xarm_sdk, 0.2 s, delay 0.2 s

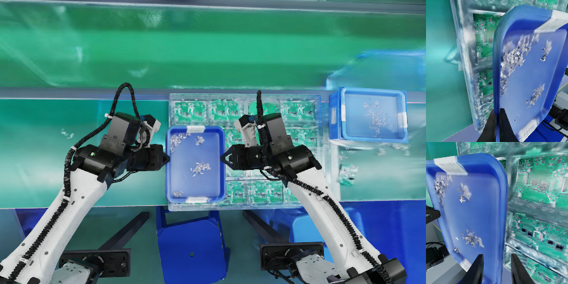R 316 -93 118, 0 61 -79, 0 -79 -61, 30. L 317 87 109, -1 -57 -82, 1 -82 57, 4. Camera 295 -2 816, 10 -7 -99, -1 -100 7
right.set_servo_cartesian([316.5, -93.0, 117.6, -142.5, 0.1, 0.3])
right.set_gripper_position(274)
left.set_servo_cartesian([316.8, 86.9, 109.1, 145.4, 1.0, 0.0])
left.set_gripper_position(36)

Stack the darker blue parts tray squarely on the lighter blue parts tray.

right.set_servo_cartesian([318.0, -92.6, 104.8, -142.4, 0.2, 0.5])
right.set_gripper_position(278)
left.set_servo_cartesian([316.8, 87.1, 109.0, 145.4, 1.0, 0.0])
left.set_gripper_position(0)
